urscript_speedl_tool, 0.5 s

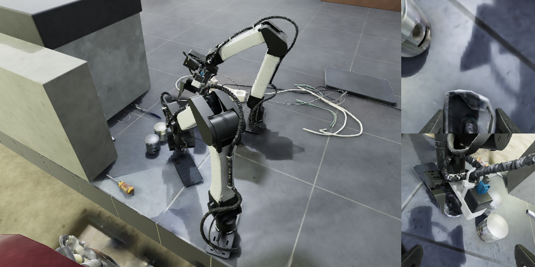R -49 621 865, -42 48 -77, -90 -33 29, 94. L -83 745 749, -7 88 48, 99 -1 17, 52. Camera 773, 0 67 74, 100 0 0

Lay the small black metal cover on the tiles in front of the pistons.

speedl(in_tool([0.017, -0.018, -0.019, 0.01, -0.03, -0.08]), a=5) # right
rq_move(0) # right
speedl(in_tool([-0.014, -0.002, 0.024, 0.01, -0.01, -0.01]), a=5) # left
rq_move(227) # left
